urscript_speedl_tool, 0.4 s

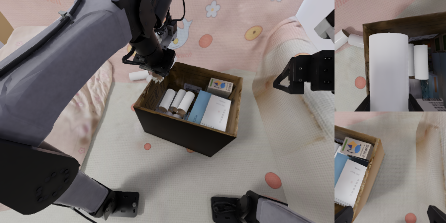R 295 238 207, 2 87 49, 100 0 -5, 92. L -23 319 338, 20 90 39, 88 1 -47, 38. Camera 565, -1 87 49, 100 1 0

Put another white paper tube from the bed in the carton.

speedl(in_tool([0.000, 0.000, 0.000, 0.00, 0.00, 0.00]), a=5) # right
rq_move(0) # right
speedl(in_tool([-0.065, 0.123, 0.188, 0.03, -0.01, 0.07]), a=5) # left
rq_move(158) # left
